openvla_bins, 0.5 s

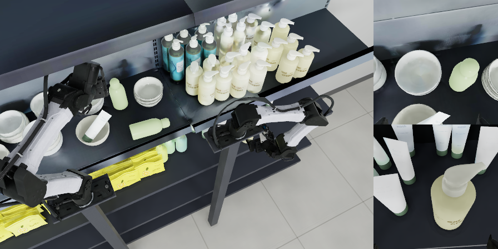R 352 67 1670, -36 -38 85, 91 -32 25, 90. L -325 -127 1086, -17 -27 95, 97 -21 12, 73. Camera 1116, 0 -54 -84

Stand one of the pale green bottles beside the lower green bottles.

127 129 152 125 132 132 254 176 129 154 129 127 133 201
